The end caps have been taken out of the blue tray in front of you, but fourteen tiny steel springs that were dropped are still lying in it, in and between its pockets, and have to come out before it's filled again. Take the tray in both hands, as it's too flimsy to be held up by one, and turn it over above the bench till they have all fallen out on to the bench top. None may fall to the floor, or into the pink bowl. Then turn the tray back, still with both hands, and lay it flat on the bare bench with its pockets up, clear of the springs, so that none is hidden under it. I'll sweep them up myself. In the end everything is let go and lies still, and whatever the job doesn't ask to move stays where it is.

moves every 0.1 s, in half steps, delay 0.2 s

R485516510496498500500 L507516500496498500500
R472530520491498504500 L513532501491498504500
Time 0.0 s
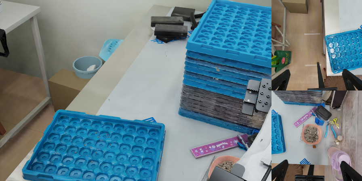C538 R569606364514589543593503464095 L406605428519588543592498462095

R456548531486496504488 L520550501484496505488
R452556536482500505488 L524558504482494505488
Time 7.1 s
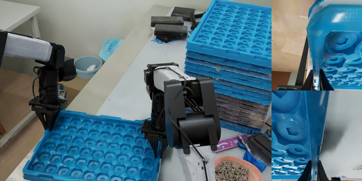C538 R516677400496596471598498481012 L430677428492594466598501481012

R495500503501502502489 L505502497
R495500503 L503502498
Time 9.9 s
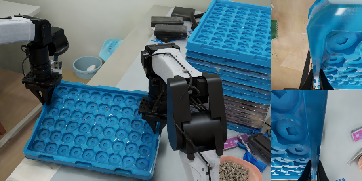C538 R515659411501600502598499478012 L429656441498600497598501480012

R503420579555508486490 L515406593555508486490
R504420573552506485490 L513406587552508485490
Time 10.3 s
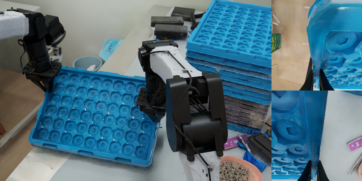C538 R515657420505598518597500476012 L430652450502599513597501478012

R509412580559508484490 L517398589557508485490
R510396589562508482490 L518382598560510483490
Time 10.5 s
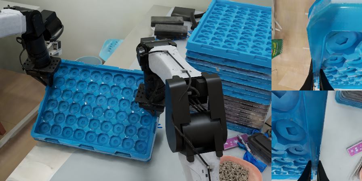C538 R515655425508596526597499475012 L430650455505598521597500477012

R511382595566508481490 L520366606566510481490
R509388577557508482490 L519376588559508484490
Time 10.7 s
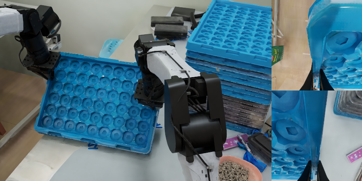C538 R515653429510593535596499473012 L430647461507595529597500476012

R511378583562508482490 L521366589562510482490
R513370587567508478490 L522358593568510480490
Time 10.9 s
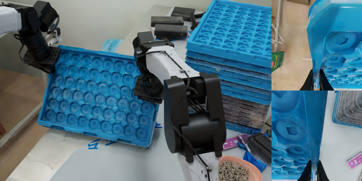C538 R515651435513589543596500472012 L430644467510592538597500474012

R513378572557506482490 L521368577559508481490
R514374574564506481490 L523364576564508481490
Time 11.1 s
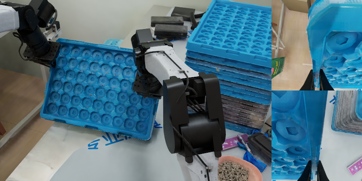C538 R515648439516585551596500471012 L431641471513588545596500473012

R516372573564506478490 L524362575567508478490
R520370572572508475490 L526360574573508477490
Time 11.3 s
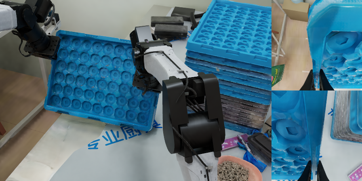C538 R516645444518579558595500470012 L431636476516583553596500472012

R522366567576508475490 L528358570576510475490
R520364554578508474490 L530356557579510475490
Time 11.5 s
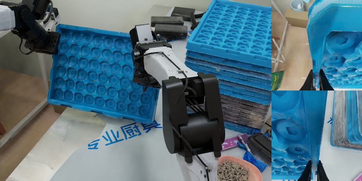C538 R516642449521572566595500470012 L432633481519577561596499472012

R517370537564508478490 L525362543567508478490
R513362532564508478490 L523354535570508479490
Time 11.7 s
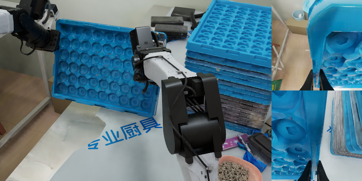C538 R518641453524563574595500469012 L433632484522569569596498471012

R512368523564508478490 L519360526571508478490
R509382513569506477490 L516374514574506478490
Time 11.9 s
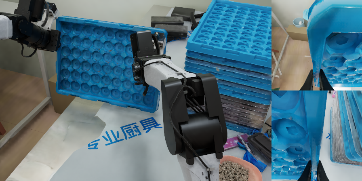C538 R518639456526555580595499469012 L434630486525562575595498470012

R508392505567506478490 L516382506572506480490
R508388502565508479490 L516380506572506480490
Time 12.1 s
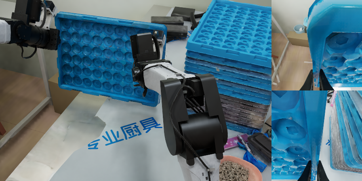C538 R518638457528545585595499470012 L433629486526554580595498470012

R508382502565508479490 L517372508572506480490
R507382500564508481490 L513370506572504480490
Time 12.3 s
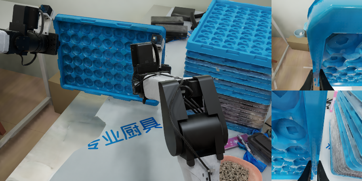C538 R519639457529536589595498470012 L433631486528546584595497470012

R503392498561508484490 L511374502572504482490
R501406497558506487490 L509384499568502484490
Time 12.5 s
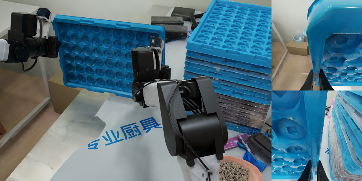C538 R520636458531526592595497469012 L434629486531536588595495469012

R498422497557506489490 L506394498565502487490
R498434494556506490490 L508402497563502488490
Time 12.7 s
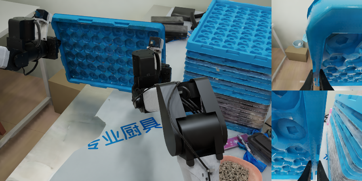C538 R520634458531516594595495469012 L434628485532527591595495468012

R502442492553506490490 L511416498562502489490
R502450489548506490490 L512426497559502488490
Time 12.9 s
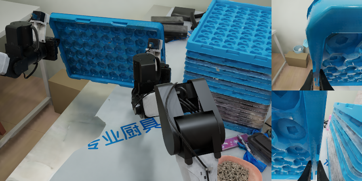C538 R519632459531506595595496469012 L433626485532517593595496468012

R503450486548506490490 L513428494558502487490
R503446486548506490490 L511426491558502487490
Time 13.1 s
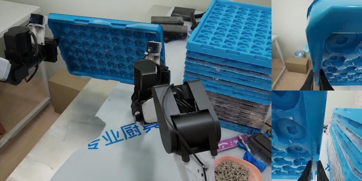C538 R520633460531498595595497469012 L433627485532509594595496468012

R502440484548506490490 L510420489558502487490
R500434486548504490490 L509416487558500487490
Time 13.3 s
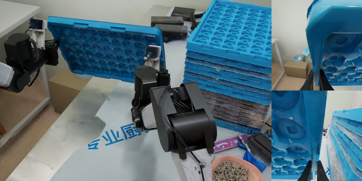C538 R520634460531490595595497469012 L433628485533501595595496468012

R500418488548504490490 L507402486558500487490
R500406488549502487490 L505390485559500484490
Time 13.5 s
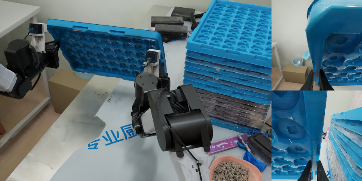C538 R520635460531483593595497468012 L433628485533494594594497467012

R499390487547502489490 L504378483557500485490
R499384487545502488490 L505370482554500484490
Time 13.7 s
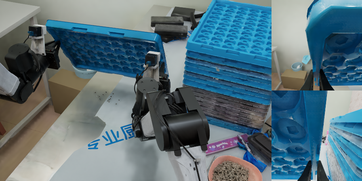C538 R520633461531474592595497468012 L433626485533485593594497467012

R499374487541502490490 L506360484551500486490
R500370486538502492490 L507354486547500489490
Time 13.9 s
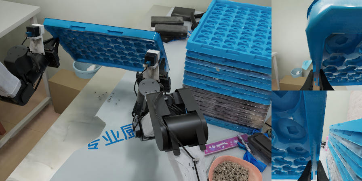C538 R520628461529466589595497468012 L433622485532477592594497467012

R500392486530502495490 L509374487540500491490
R497412485524502497490 L507392486533500493490
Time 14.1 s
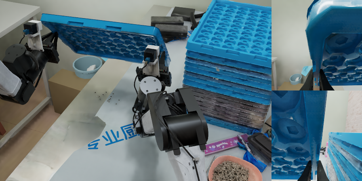C538 R520621461528459587595497468012 L433616485531469590594497466012

R497430485521502499490 L506408484530500495490
R496440483516502499490 L506416484526498495490
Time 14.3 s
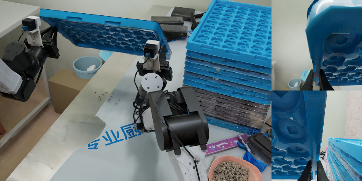C538 R520618462528456585594497467012 L433613485531466589594497466012

R496446483514502500490 L506422484524498497490
R497450485514502500490 L506426484524498497490
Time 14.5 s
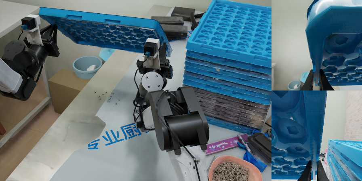C538 R520616461528454585594497467012 L433612485531465588594497466012

R497450485513502501490 L506426484524498497490
R497450485513502501490 L506426484524498497490
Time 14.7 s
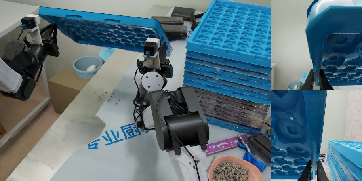C538 R520616461528454585594497467012 L433612485531465588594497466012

R497456485513500501490 L506432484522498498490
R497464488508500502490 L503442486518498498490
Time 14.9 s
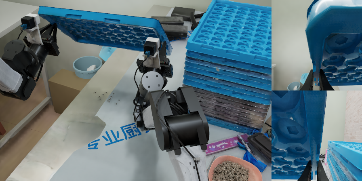C538 R521615461528452583594497467012 L433610485531462587594497466012

R495474492 L501456487512498497490
R492482495 L498472494508498497490
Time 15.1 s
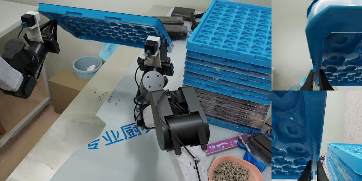C538 R521612460529450582594499466012 L434606484531459586594499466012

R493492500 L498484497
R492500503 L497496499
